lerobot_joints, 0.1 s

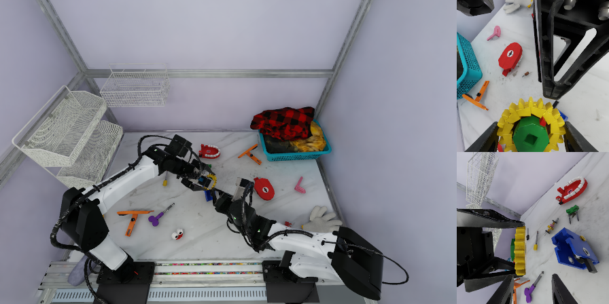R joints 59 66 24 27 24 63, 243 -36 193, 81 54 -25, 13 -57 -81, 39. L joints -32 97 83 -49 37 89, 286 2 202, -2 -70 -71, -76 47 -44, 64. Camera -105 -70 883, 62 -1 -79, -1 -100 1
{"right_j1.pos": 58.9, "right_j2.pos": 65.7, "right_j3.pos": 24.3, "right_j4.pos": 26.8, "right_j5.pos": 23.8, "right_j6.pos": 62.8, "right_grip.pos": 42, "left_j1.pos": -32.4, "left_j2.pos": 97.0, "left_j3.pos": 82.7, "left_j4.pos": -48.8, "left_j5.pos": 36.9, "left_j6.pos": 89.1, "left_grip.pos": 69}

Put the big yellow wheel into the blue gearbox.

{"right_j1.pos": 57.3, "right_j2.pos": 68.2, "right_j3.pos": 26.5, "right_j4.pos": 29.1, "right_j5.pos": 21.3, "right_j6.pos": 62.0, "right_grip.pos": 42, "left_j1.pos": -32.4, "left_j2.pos": 97.0, "left_j3.pos": 82.7, "left_j4.pos": -48.8, "left_j5.pos": 36.9, "left_j6.pos": 89.1, "left_grip.pos": 25}
